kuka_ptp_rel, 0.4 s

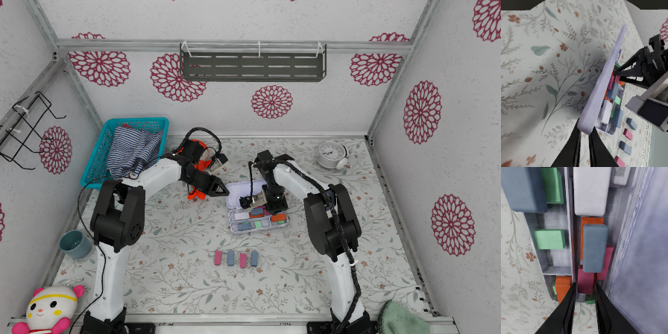R joints 24 125 98 -63 -1 -76, 380 -135 31, 2 0 -100, 98 18 1, 26. L joints -19 131 101 -41 44 12, 431 32 62, 1 -72 -69, -64 -53 55, 11. Camera -111 -50 875, 63 -1 -78, -1 -100 0

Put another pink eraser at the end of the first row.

R: PTP_REL {A1 -0.04, A2 -0.40, A3 0.49, A4 -0.62, A5 0.05, A6 -0.28}
R: GRIP(8.5)
L: PTP_REL {A1 0.00, A2 0.00, A3 0.00, A4 -0.08, A5 -0.13, A6 -0.04}
L: GRIP(5.9)
